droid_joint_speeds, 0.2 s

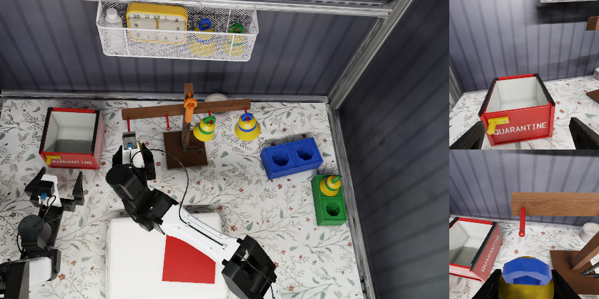R joints 51 125 106 -7 41 18, 461 99 222, 93 11 -34, 12 -99 0, 52. L joints 2 97 22 75 10 6, 415 289 159, 99 -13 0, -13 -99 -7, 92. Camera 2 -2 1205, 42 -13 -90, -6 -99 12

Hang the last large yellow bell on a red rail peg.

[-0.02, 0.09, 0.17, -0.07, -0.07, -0.02, 0.88, 0.00, 0.00, 0.00, 0.00, 0.00, 0.00, 0.00]
